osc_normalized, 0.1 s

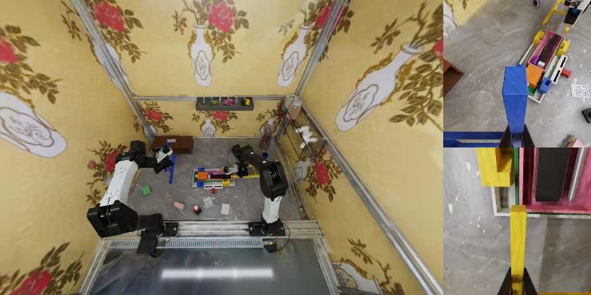R 301 -181 84, -9 -3 -100, 100 1 -9, 10. L 293 245 253, 39 -63 -67, -85 -52 0, 10. Camera -134 -53 893, 65 0 -76, 0 -100 -1

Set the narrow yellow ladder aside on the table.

[-0.013, -0.071, -0.047, 0.001, -0.012, -0.004, 1.00, 0.000, 0.000, 0.000, 0.000, 0.000, 0.000, 1.00]
